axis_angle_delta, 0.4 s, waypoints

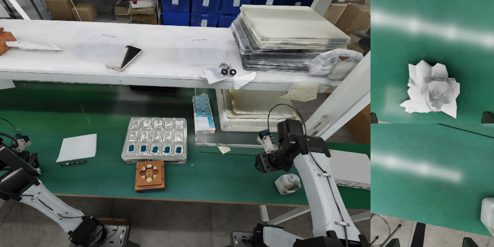R 241 -316 829, 22 6 -97, 22 -97 -1, 56. L 238 700 706, 5 8 -100, 19 -98 -7, 91. Camera -69 -8 1466, 62 1 -79, 4 -100 2

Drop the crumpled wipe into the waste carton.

right position: 0.0 0.0 0.0; rotation: 0.46 -0.55 0.70 0.1; gripper: 5.7
left position: 0.2 0.0 -5.1; rotation: -0.84 0.53 0.06 6.5; gripper: 9.2
